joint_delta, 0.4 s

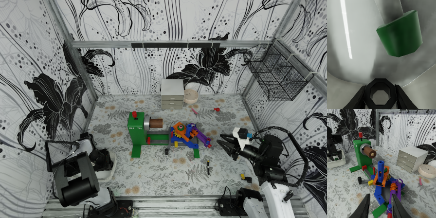R joints -12 35 30 -17 -63 -20, 222 -204 257, 61 77 -17, 79 -62 1, 34. L joints 25 85 44 -54 17 -76, 198 352 32, 4 -26 -96, 98 20 -2, 40. Camera -125 60 884, 64 -1 -77, -1 -100 0

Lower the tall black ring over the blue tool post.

R500500500500500500499 L501463559414500503485
